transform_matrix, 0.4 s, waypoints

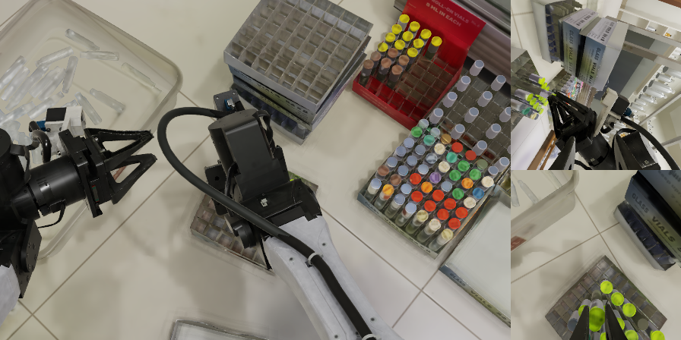R 347 33 124, 48 30 -82, 52 -86 -1, 13. L 313 144 211, 66 -72 -19, 35 8 93, 35. Camera 52 -58 970, 33 7 -94, 22 -98 0
right matrix: 0.708 0.516 0.482 0.347 0.423 -0.857 0.296 0.033 0.566 -0.006 -0.824 0.124; gripper: 0.013
left matrix: 0.661 0.351 0.663 0.313 0.686 0.076 -0.724 0.144 -0.304 0.933 -0.191 0.211; gripper: 0.035

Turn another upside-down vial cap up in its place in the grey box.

right matrix: 0.710 0.516 0.480 0.348 0.417 -0.857 0.304 0.035 0.568 -0.016 -0.823 0.120; gripper: 0.000
left matrix: 0.662 0.352 0.662 0.313 0.685 0.076 -0.725 0.144 -0.305 0.933 -0.191 0.211; gripper: 0.036
